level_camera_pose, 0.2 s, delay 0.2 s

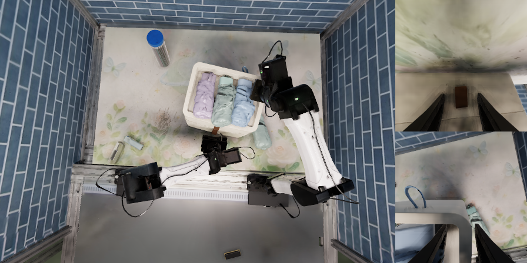R 226 668 224, 7 90 42, 97 4 -24, 47. L 68 866 82, 5 76 65, -99 -3 11, 56. Camera 926, -1 99 11, 100 1 0
R557667306507590542597504476047 L517716271505576565401497511056

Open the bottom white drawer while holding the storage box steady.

R557666304506590543597505476046 L516718271503577564401494512056
